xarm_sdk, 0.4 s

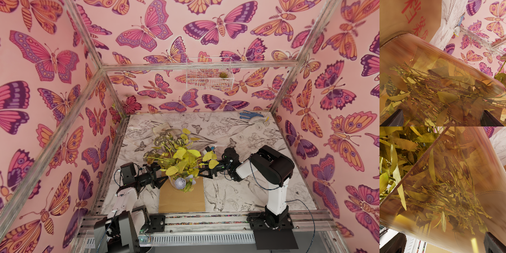R 219 34 113, -16 98 -7, 72 7 -69, 80. L 217 206 120, 49 -83 -26, 52 4 85, 80. Camera -126 73 891, 64 0 -77, -2 -100 -2
right.set_servo_cartesian([219.5, 34.0, 112.7, -95.6, -46.4, 13.2])
right.set_gripper_position(719)
left.set_servo_cartesian([217.0, 205.6, 119.7, 106.8, 27.0, 38.4])
left.set_gripper_position(718)

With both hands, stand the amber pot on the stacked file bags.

right.set_servo_cartesian([210.6, 33.1, 105.3, -97.1, -44.5, 15.3])
right.set_gripper_position(717)
left.set_servo_cartesian([207.9, 201.0, 107.6, 108.3, 28.6, 38.5])
left.set_gripper_position(720)
